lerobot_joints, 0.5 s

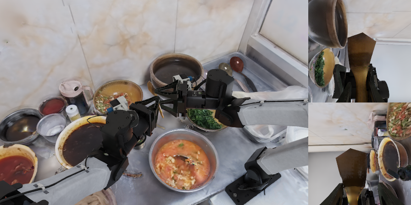R joints 14 69 28 35 -39 88, 320 -159 225, 61 79 -7, -6 -4 -100, 55. L joints -57 108 65 42 3 -92, 297 -136 237, 49 -87 -2, 4 0 100, 27. Camera -74 84 710, 58 -34 -74, -50 -87 0
{"right_j1.pos": 13.6, "right_j2.pos": 68.6, "right_j3.pos": 28.0, "right_j4.pos": 35.5, "right_j5.pos": -38.5, "right_j6.pos": 88.1, "right_grip.pos": 59, "left_j1.pos": -57.3, "left_j2.pos": 108.4, "left_j3.pos": 65.4, "left_j4.pos": 41.9, "left_j5.pos": 3.5, "left_j6.pos": -91.7, "left_grip.pos": 29}

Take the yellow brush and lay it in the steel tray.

{"right_j1.pos": 13.6, "right_j2.pos": 69.7, "right_j3.pos": 30.2, "right_j4.pos": 35.8, "right_j5.pos": -38.3, "right_j6.pos": 87.9, "right_grip.pos": 60, "left_j1.pos": -57.3, "left_j2.pos": 108.3, "left_j3.pos": 65.4, "left_j4.pos": 41.9, "left_j5.pos": 4.3, "left_j6.pos": -91.7, "left_grip.pos": 0}
